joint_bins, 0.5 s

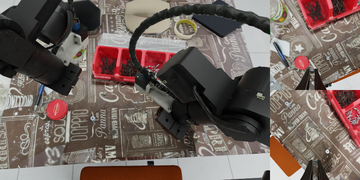R joints 50 75 54 -44 0 -1, 195 -81 127, 27 31 -91, 77 -63 1, 10. L joints -33 88 72 -59 -3 -2, 278 138 148, 25 -11 -96, -50 -86 -3, 11. Camera 54 0 559, 43 -4 -90, -5 -100 2

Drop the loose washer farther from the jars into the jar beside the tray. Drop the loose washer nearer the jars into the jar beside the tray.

108 126 119 181 115 119 16 151 143 145 155 127 123 13
